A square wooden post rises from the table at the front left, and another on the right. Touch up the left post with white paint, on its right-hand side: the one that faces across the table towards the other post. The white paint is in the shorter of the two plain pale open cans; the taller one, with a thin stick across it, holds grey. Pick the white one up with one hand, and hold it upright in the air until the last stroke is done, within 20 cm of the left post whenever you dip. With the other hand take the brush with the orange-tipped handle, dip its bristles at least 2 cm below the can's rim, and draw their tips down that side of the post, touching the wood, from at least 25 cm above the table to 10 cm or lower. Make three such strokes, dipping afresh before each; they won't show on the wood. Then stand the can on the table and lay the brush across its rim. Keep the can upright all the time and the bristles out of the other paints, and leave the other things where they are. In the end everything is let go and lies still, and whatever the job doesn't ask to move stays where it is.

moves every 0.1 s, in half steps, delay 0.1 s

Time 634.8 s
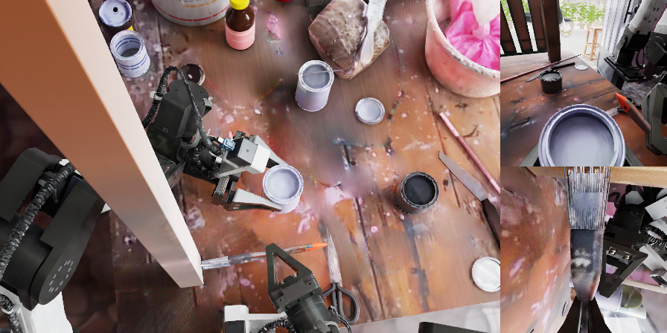C572 R505720295454520587481403513006 L511713315594516470470499405056

R550484493490490494494 L477534561498470500490
R575474505481502498494 L480560562498464500490
R594478517471514500494 L485582561497460503490
R609500526462522496494 L494584545497464505490
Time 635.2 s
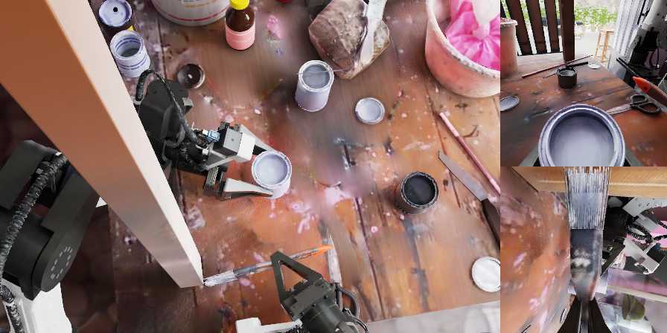C572 R508713292445522581485402516006 L507716322597515481481500402056

R615524527455524490494 L500568535500472502490
R613548525449524483494 L503544532504478501490
R608554524446524482494 L504538526504484501490
R595546527445524486494 L503532520502488501490
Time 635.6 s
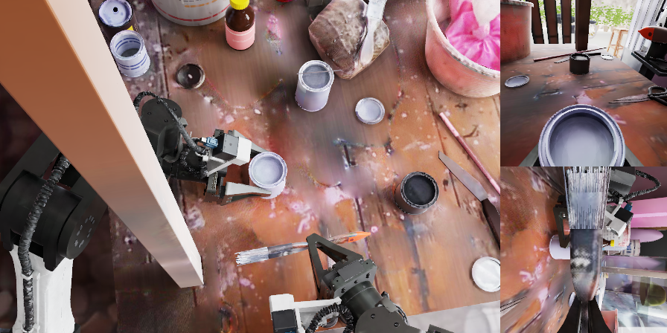C572 R520707297450532580495406534006 L506725324598515490490499400056

R585528530449522491494 L502532516499490502490
R577520529450522497494 L501530514497490505490
R570518527451520499494 L501528512497490505490
R559516525449520502494 L501526512497490505538
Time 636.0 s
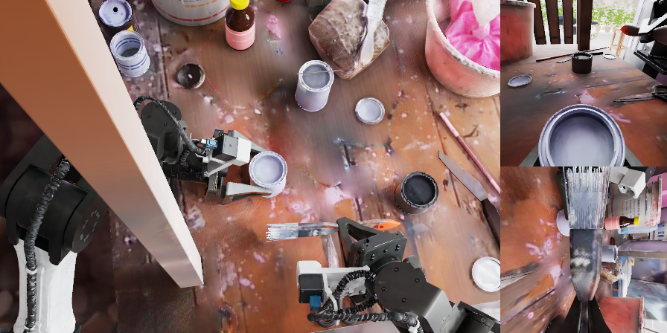C572 R531708303457550576500417555006 L506726325599515491491501400056

R551512525449518504494 L501526512497490505538
R539514526450518505494 L501526512497490505532
R535520525449518504494 L500530510495490505500
R524522523449520504494 L498528509493492506500
